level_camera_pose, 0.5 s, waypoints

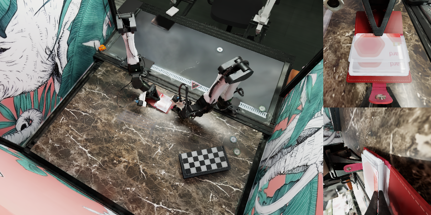R -28 1120 629, 72 56 -42, -48 83 29, 3. L 70 1137 573, -70 58 41, 50 -1 87, 21. Camera 1150, 0 89 45, 100 1 0
R493780407572556458452583529003 L517784393430558541550499587021

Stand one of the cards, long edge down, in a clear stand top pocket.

R483780414570559460450581531000 L517784393429558540549500587015
